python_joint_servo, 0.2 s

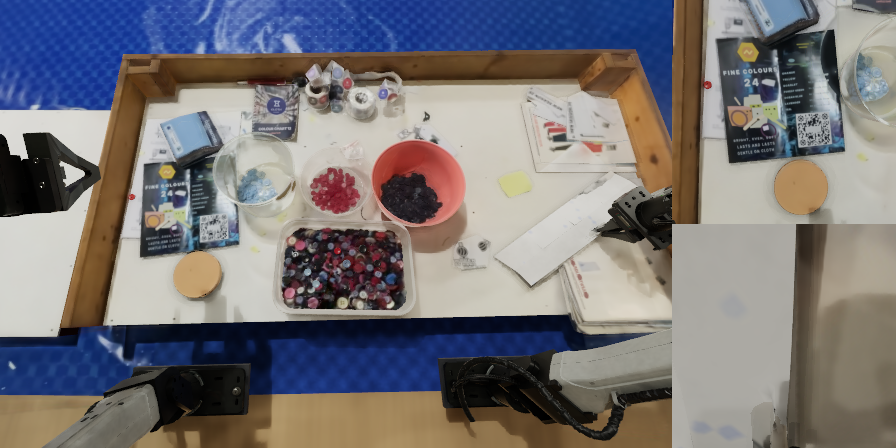R joints -44 117 84 -57 -1 15, 274 -539 38, 0 1 -100, -85 -52 -1, 8. L joints 14 78 99 -84 7 10, 277 327 317, 46 -2 -89, 2 -100 3, 94. Camera 130 20 606, 28 -2 -96, -2 -100 1
right.servo_j([-0.759, 2.050, 1.466, -0.995, -0.009, 0.262])
right.gripper.move(0.008)
left.servo_j([0.243, 1.356, 1.719, -1.467, 0.124, 0.181])
left.gripper.move(0.094)

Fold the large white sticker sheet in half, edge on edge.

right.servo_j([-0.754, 2.056, 1.475, -1.007, -0.003, 0.266])
right.gripper.move(0.000)
